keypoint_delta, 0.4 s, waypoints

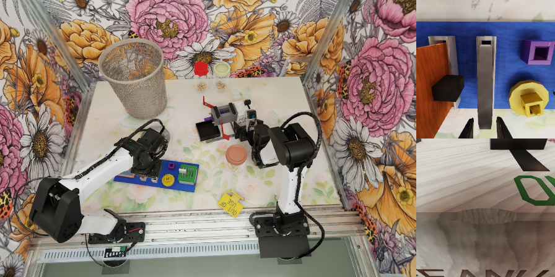R 167 889 612, -27 29 92, 96 2 28, 85. L -215 859 350, 2 99 11, 99 0 -15, 24. Camera 937, 0 86 51, 100 0 0

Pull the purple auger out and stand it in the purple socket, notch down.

R500500500511500504492500497 L510443520544489499530501522
